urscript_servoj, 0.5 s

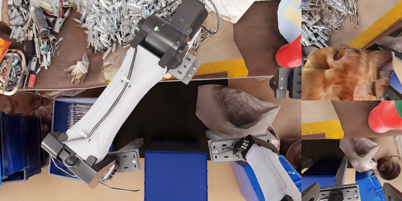R joints -31 68 71 -82 -3 -23, 188 -331 200, 19 -3 -98, -13 -99 1, 91. L joints -43 113 109 -77 1 -1, 296 -46 166, 11 -10 -99, -67 -74 1, 87. Camera 146 -23 699, 10 11 -99, -14 -98 -13
servoj([-0.5425, 1.1838, 1.2405, -1.4282, -0.0598, -0.3996]) # right
rq_move(3) # right
servoj([-0.7574, 1.9663, 1.8976, -1.3423, 0.0167, -0.0231]) # left
rq_move(13) # left

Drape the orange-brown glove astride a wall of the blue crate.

rq_move(0) # right
servoj([-0.3513, 1.6379, 1.5970, -1.3712, 0.0128, -0.1506]) # left
rq_move(23) # left
